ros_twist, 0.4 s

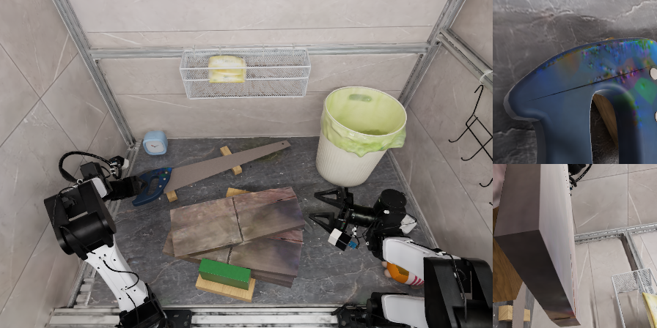R 257 -150 219, 26 97 -1, 17 -4 99, 84. L 442 448 66, 63 -34 -70, -2 -90 43, 44. Camera -134 34 876, 64 1 -77, 0 -100 -2

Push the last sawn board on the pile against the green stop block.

right_twist: {linear: {x: 0.103, y: -0.017, z: 0.075}, angular: {x: 0.25, y: 1.36, z: -0.60}}
right_gripper: {position: 0.085}
left_twist: {linear: {x: -0.024, y: -0.028, z: 0.153}, angular: {x: 0.00, y: 0.00, z: 0.03}}
left_gripper: {position: 0.044}
